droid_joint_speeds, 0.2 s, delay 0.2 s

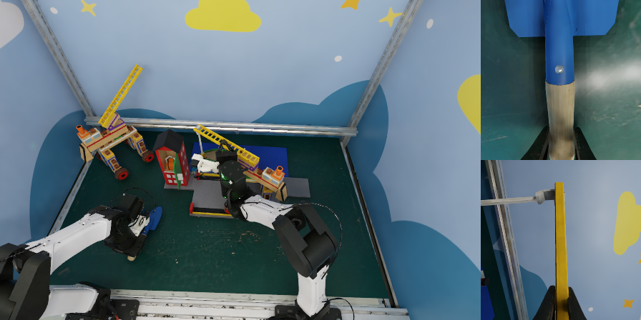R joints 40 108 64 47 28 -91, 472 -25 249, 98 19 5, -5 -2 100, 10. L joints -15 77 37 -49 0 0, 182 259 17, 1 0 -100, -24 -97 0, 24. Camera -115 -76 901, 62 -1 -78, 3 -100 3

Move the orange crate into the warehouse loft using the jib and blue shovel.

[0.00, 0.00, 0.00, 0.00, 0.00, 0.00, 0.94, 0.00, 0.00, 0.00, 0.00, 0.00, 0.00, 1.00]
